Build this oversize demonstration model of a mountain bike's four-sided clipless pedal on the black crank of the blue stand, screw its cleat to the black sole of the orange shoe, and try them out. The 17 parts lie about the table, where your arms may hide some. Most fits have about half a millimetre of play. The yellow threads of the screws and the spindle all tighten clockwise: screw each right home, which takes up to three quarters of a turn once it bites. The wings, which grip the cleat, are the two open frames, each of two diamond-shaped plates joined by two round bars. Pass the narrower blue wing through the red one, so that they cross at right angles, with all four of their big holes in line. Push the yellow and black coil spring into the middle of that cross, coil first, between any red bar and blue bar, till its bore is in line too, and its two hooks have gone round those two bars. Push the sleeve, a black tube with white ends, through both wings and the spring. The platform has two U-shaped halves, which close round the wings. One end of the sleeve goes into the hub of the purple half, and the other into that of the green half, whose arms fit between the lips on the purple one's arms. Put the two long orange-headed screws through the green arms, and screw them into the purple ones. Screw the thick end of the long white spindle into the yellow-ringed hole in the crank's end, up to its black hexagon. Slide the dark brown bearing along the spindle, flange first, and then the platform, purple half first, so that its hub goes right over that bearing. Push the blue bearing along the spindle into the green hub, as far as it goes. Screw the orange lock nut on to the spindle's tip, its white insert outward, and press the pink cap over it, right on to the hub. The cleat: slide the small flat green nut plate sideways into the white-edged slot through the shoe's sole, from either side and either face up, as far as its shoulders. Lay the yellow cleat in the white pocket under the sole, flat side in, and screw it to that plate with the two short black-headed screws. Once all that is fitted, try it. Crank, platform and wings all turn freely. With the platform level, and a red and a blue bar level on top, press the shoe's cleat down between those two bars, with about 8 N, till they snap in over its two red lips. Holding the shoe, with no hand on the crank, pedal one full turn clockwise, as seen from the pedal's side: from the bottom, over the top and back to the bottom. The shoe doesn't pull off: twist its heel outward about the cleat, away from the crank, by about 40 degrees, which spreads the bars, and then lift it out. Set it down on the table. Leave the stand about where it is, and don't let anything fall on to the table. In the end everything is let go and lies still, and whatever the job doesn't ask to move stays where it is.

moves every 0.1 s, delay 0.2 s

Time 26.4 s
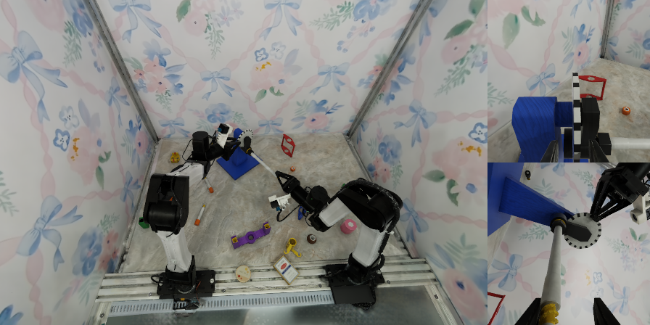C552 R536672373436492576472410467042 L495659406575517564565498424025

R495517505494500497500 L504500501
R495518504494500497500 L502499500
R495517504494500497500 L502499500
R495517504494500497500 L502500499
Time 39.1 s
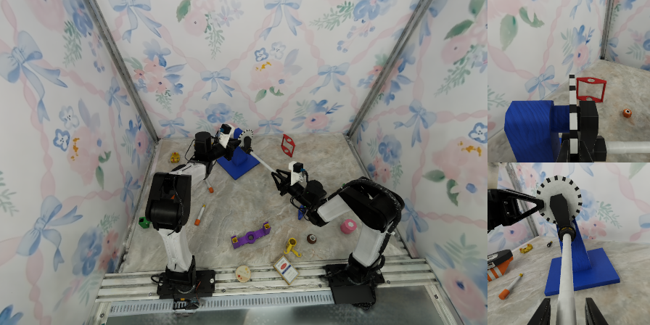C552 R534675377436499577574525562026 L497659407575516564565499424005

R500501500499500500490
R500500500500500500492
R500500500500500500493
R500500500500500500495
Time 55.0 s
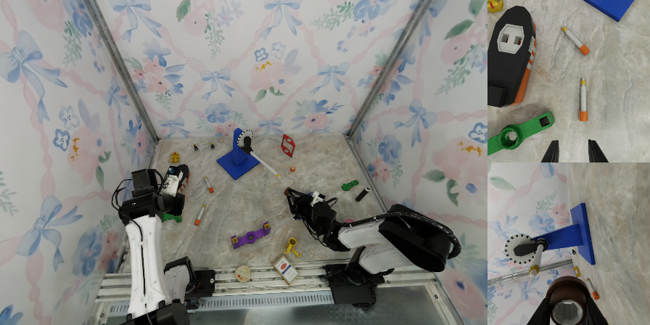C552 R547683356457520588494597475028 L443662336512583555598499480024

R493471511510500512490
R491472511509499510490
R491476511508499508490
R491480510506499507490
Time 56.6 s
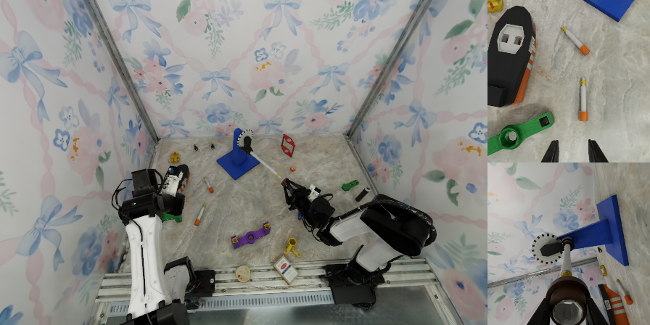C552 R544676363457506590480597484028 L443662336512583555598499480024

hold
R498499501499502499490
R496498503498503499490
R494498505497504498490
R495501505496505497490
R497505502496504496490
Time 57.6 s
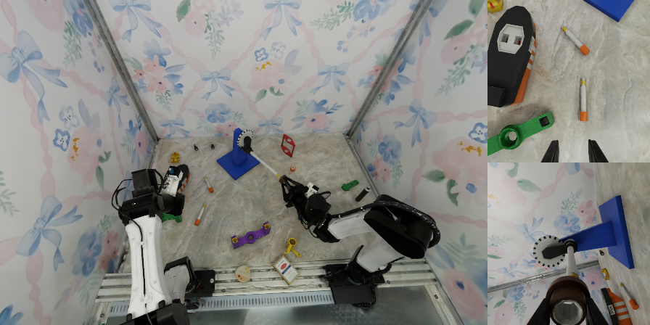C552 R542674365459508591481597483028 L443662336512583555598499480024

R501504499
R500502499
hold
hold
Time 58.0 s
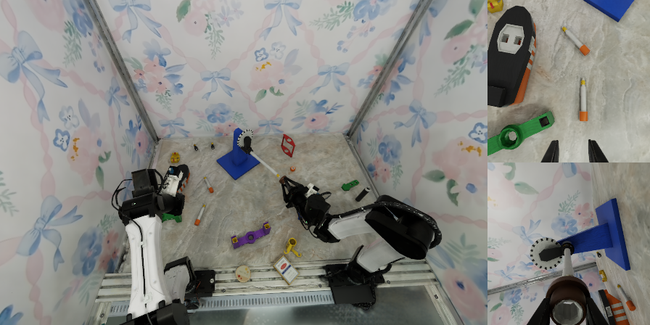C552 R542675365461510591481597482028 L443662336512583555598499480024

hold
hold
hold
R499499501
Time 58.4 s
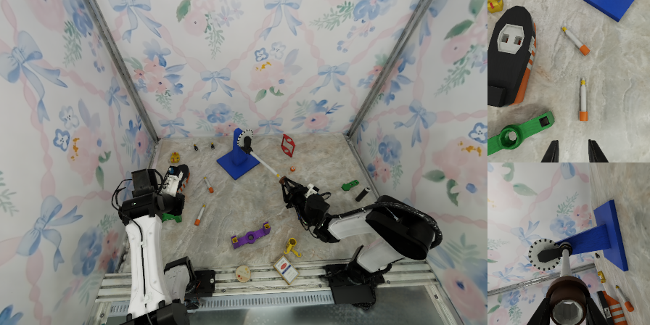C552 R542675365461511592482597481028 L443662336512583555598499480024

R498499503
R497499505
R496501505
R497504505
R497507505
R497510505
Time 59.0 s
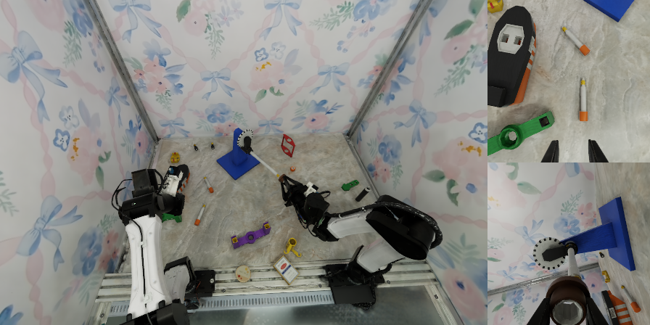C552 R541673366461508592480596483028 L443662336512583555598499480024

R496510506
R494509507
R491507507499497499490
R490505507499497499490
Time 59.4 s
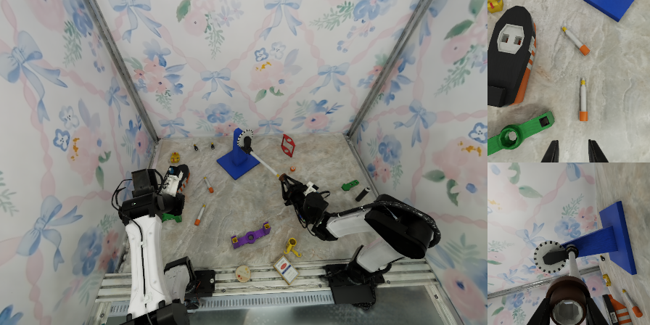C552 R542673367464509593480597483028 L443662336512583555598499480024

R493504506
R495504504
R496504503
R496503502
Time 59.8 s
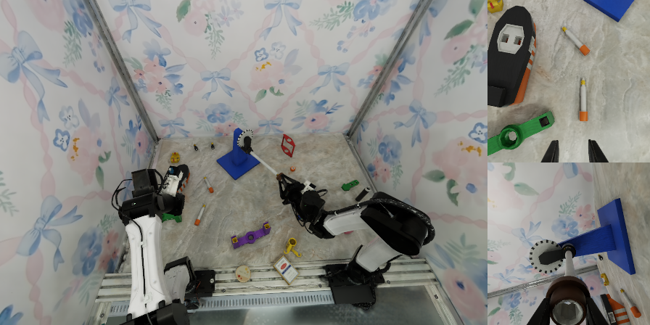C552 R539674368462510592481597482028 L443662336512583555598499480024

R497503502
R497504502
R497504502
R496503502
R498501501
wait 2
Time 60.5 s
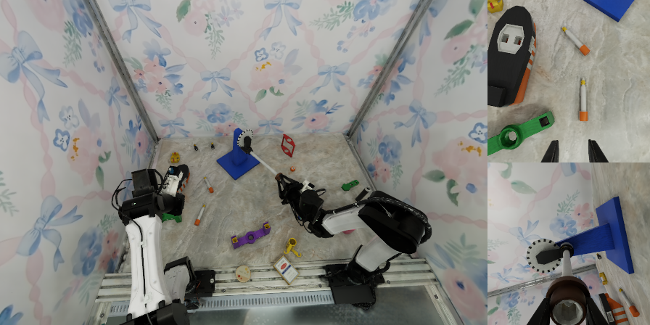C552 R538675369461511592482597481028 L443662336512583555598499480024

hold
hold
hold
hold
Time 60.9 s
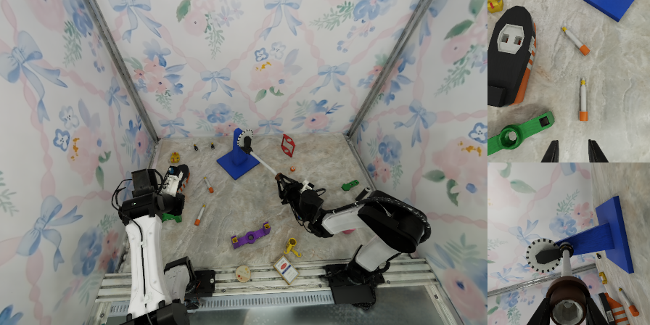C552 R538675369461511591482596481028 L443662336512583555598499480024

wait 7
R500501501501500500490
R499501503
R498501504501499501490
R498500505
R497499506502499501490
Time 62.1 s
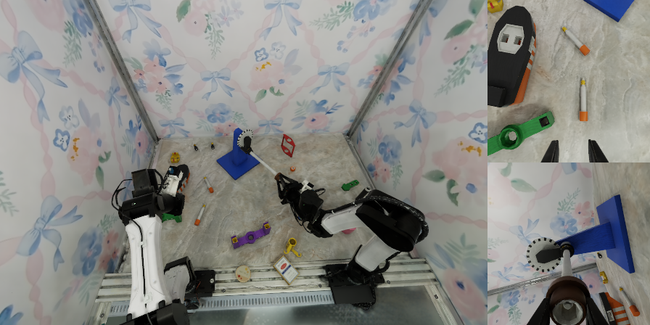C552 R538675369460510591482597482028 L443662336512583555598499480024

R496499507
R496499506
R497499505
R498499503
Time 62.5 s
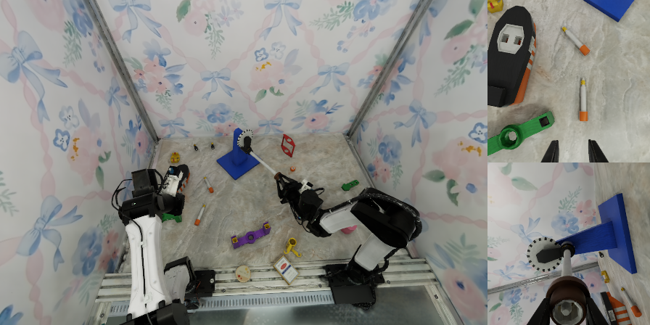C552 R537675370459508591481597483028 L443662336512583555598499480024

R498499503
R499499503
R499499503
R499500503
R499501502
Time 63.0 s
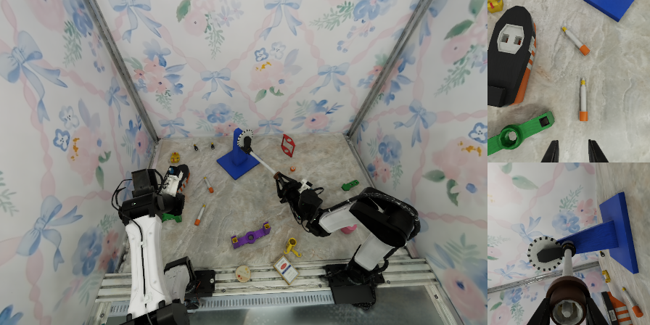C552 R537675370459507591480597484028 L443662336512583555598499480024

hold
hold
hold
R498501503501498501490
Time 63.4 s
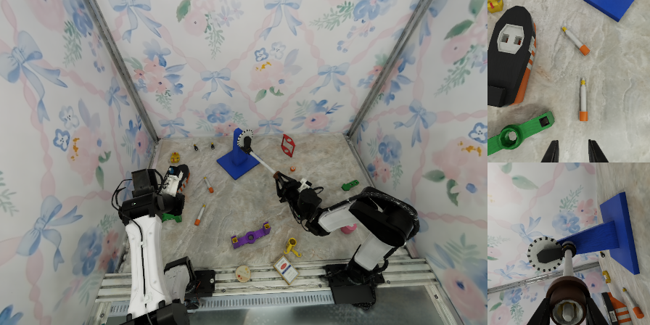C552 R536675371459507591480597483028 L443662336512583555598499480024

R496502505503497502490
R495501507503497502490
R495501506
R496501504
R496501504
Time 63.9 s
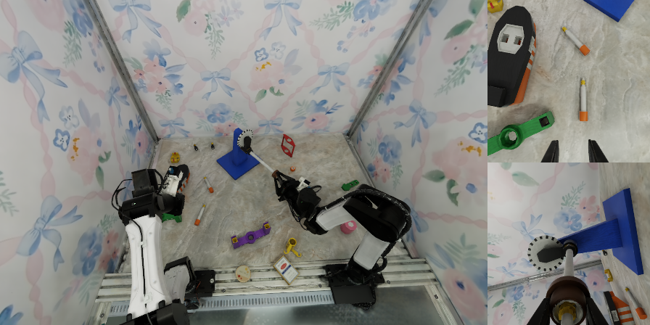C552 R535675373457505590479597485028 L443662336512583555598499480024

R496501505
R497501504
R498501502
hold
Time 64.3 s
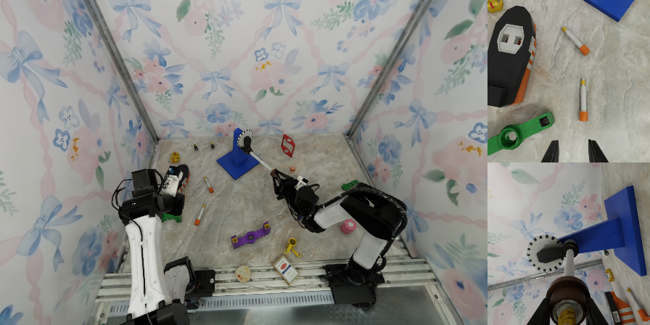C552 R534675374457504590479597485028 L443662336512583555598499480024

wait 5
R500502500500500500517
R500501500500500500517
R500501500500500500515
hold
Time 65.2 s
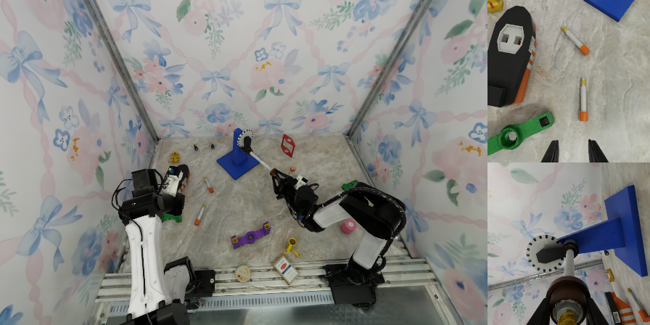C552 R533675375457504590479597485036 L443662336512583555598499480024

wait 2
R503499493
R505499486
R508499475500500499500
R511497467499500498500
R503500467498497491500
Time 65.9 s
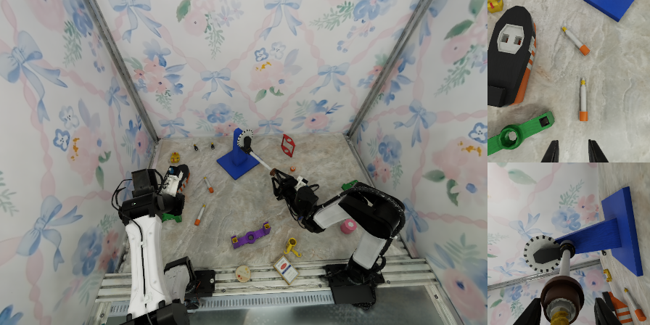C552 R534676374457505590480597484043 L443662336512583555598499480024

R497506472496495485500
R491514480494494478500
R490522483491493474500
R489525484490492472500
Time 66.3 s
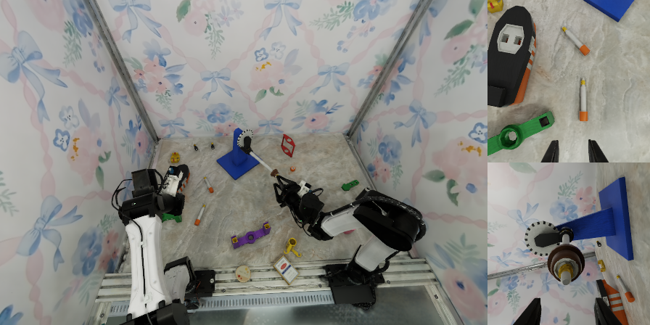C552 R534674365452508588487598484044 L443662336512583555598499480024

R488522485491491472500
R489519483491490472500
R491519481491489472500
R495517478491488473500
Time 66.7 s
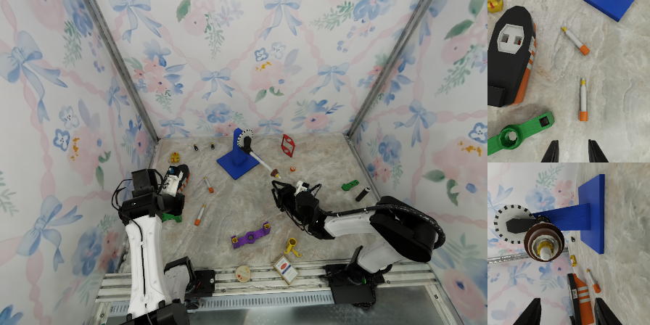C552 R530678360450525583512597478044 L443662336512583555598499480024

R498516475491487473500
R501515472491486473500
R503513470492486473500
R506511468492485473500
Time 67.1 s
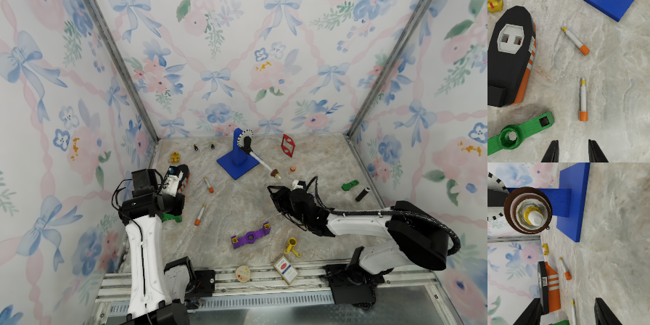C552 R528681355448542575537590475044 L443662336512583555598499480024

R509510467492485473500
R511509468491485474500
R512508468491485474500
R509508471491484475500
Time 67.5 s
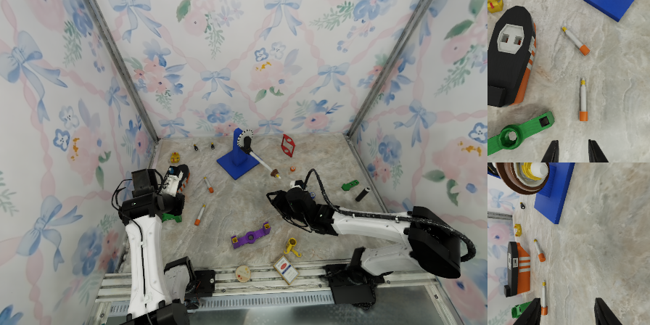C552 R528682348450557565560577478044 L443662336512583555598499480024

R507507473491484475500
R503506477491483475500
R500508479490483475500
R500511479489482475500
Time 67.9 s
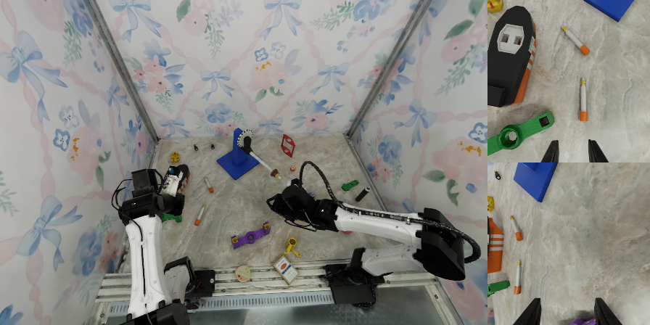C552 R528682341454571553577562485044 L443662336512583555598499480024

R501512479489482475500
R502509478489482476500
R502508477489481476500
R504506476488481477500
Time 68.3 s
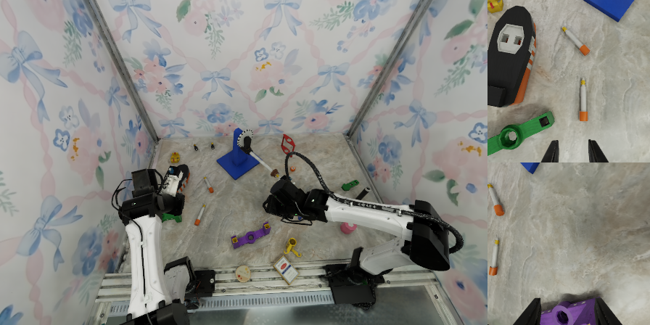C552 R525682338462583541590544496044 L443662336512583555598499480024

R506506476487481477500
R508505475487481477500
R509504473486481477500
R511503472486482478500
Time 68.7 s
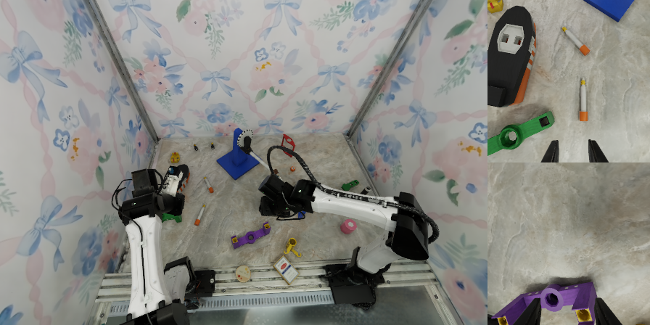C552 R521682335471592527596527510044 L443662336512583555598499480024

R514502473487483480500
R516502475488486482500
R516501477489488483500
R515500478489489485500
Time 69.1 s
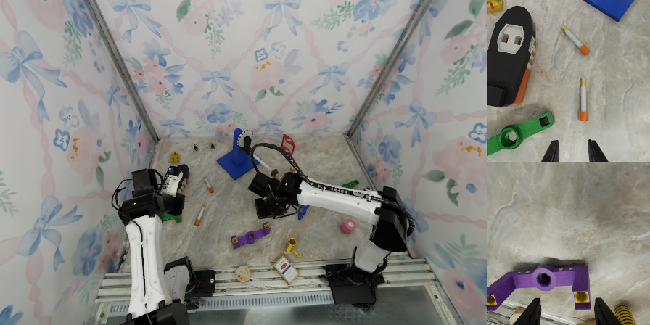C552 R520681331483597514596513525044 L443662336512583555598499480024

R514499479489489485500
R515499479490490486500
R514500483492493489500
R515501485494496491500
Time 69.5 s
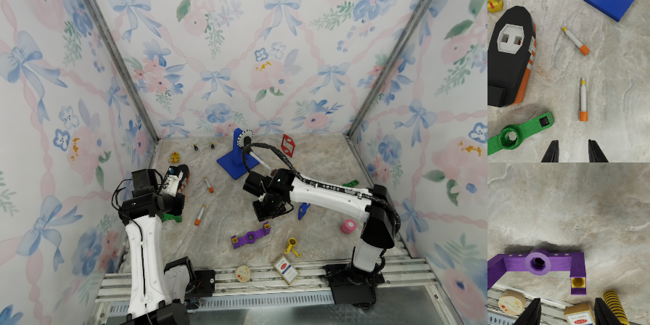C552 R520680328491599506594507535044 L443662336512583555598499480024

R514501488496498493500
R512500490497499494500
R510500491497499494500
R510500491497500494500
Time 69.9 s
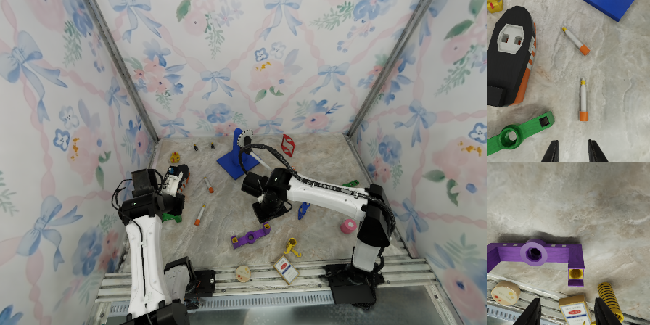C552 R521680326494600502592504539044 L443662336512583555598499480024

R509500493498500495500
R506500495499500497500
R504501498
R502501500
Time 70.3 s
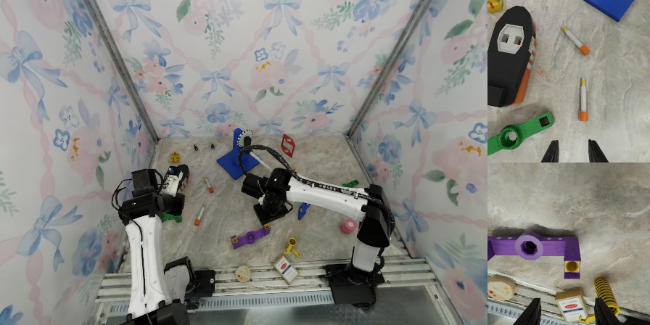C552 R523680324498600501592501539044 L443662336512583555598499480024

hold
hold
R501514501
R502526502500501499500
R501525502
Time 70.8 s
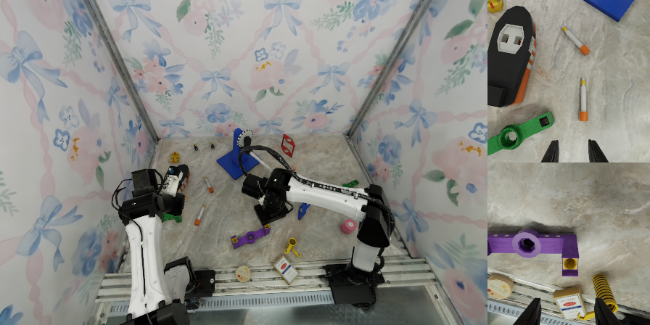C552 R524680324499600500592501540044 L443662336512583555598499480024

R498523505
R495522507502501502500
R497519506
R497518505
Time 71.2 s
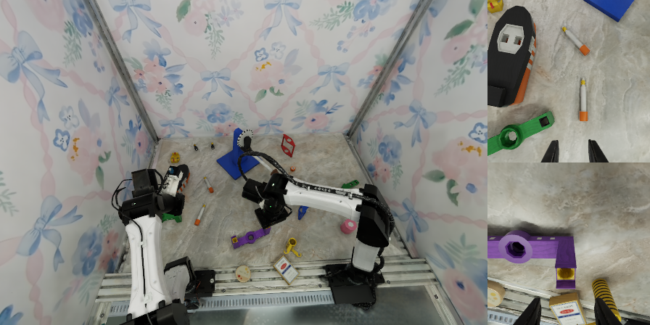C552 R525687323501600499592499540044 L443662336512583555598499480024

R497517505
R498514505
R498514505
R498514505
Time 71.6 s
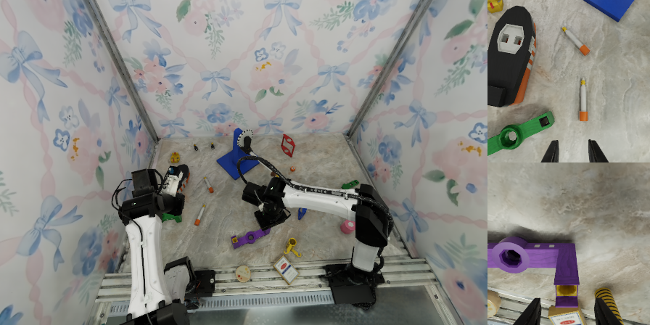C552 R525691323501600499592499540044 L443662336512583555598499480024

R499514505
R500512504
R499511504
R499512504
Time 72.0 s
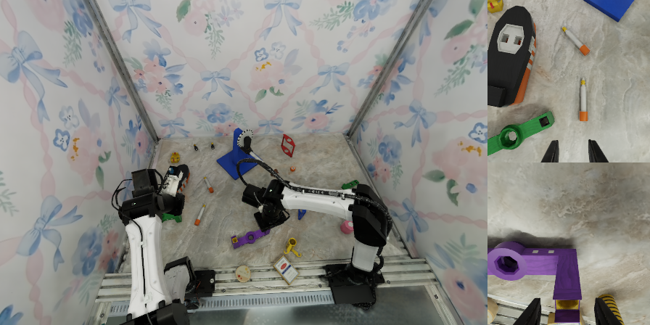C552 R524694323501600499592500540044 L443662336512583555598499480024

R500513504
R500513504
R500510504
R500507504
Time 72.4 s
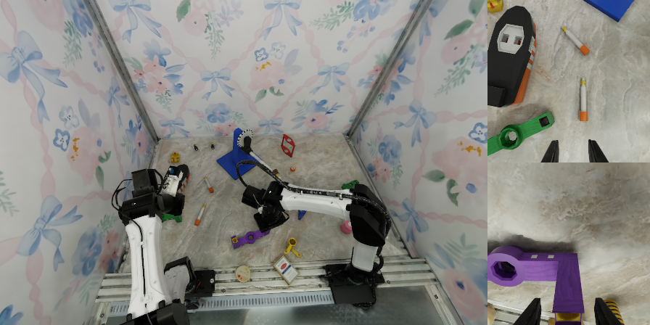C552 R524697323500600499592500540044 L443662336512583555598499480024

R500506504
R501505503
R501504502
R501503502
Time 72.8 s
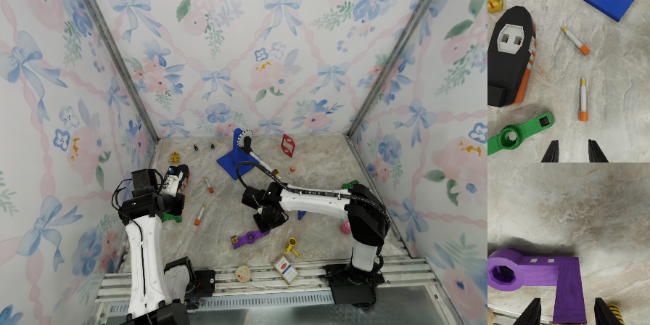C552 R524698323500600500592500539044 L443662336512583555598499480024

hold
hold
hold
hold
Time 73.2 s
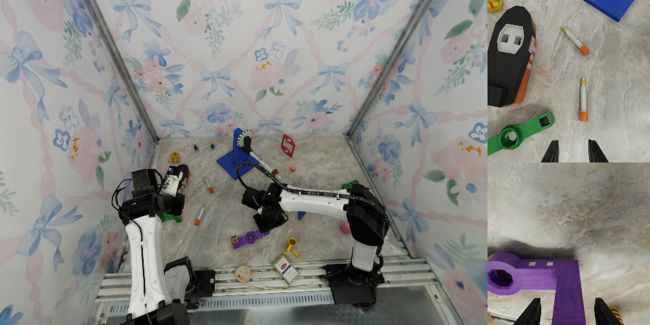C552 R524699324500600500592500539044 L443662336512583555598499480024

R501500500500500500460
R501500500500500500460
R500500500500500500477
R500499500500500500481
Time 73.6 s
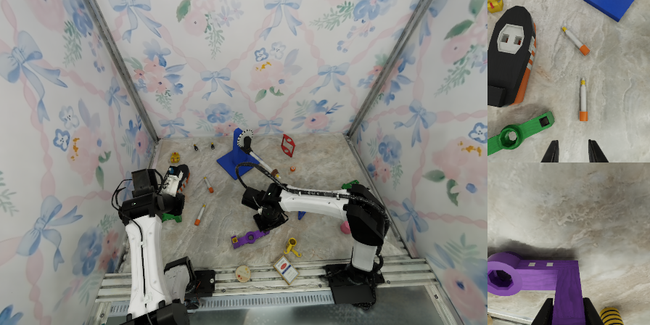C552 R524699324500600500592500539022 L443662336512583555598499480024

R500499500500500500481
R500499500500500500481
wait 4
R504478503500501503490
R507457506500501506490
R518445514503501513490
R522436519505500522490
R526442519508499526490
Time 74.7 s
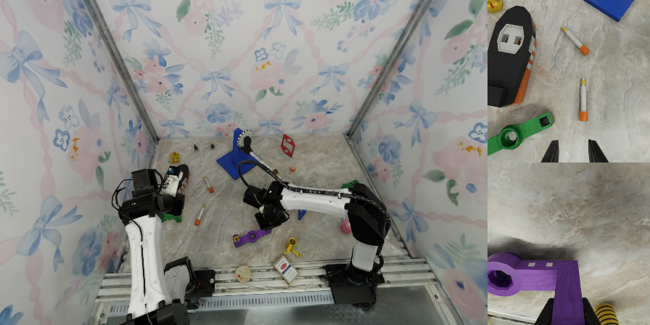C552 R526696325501600500593500537020 L443662336512583555598499480024

R527456516510497526490
R523468512512494525490
R519471513515493526490
R516470514519492526490
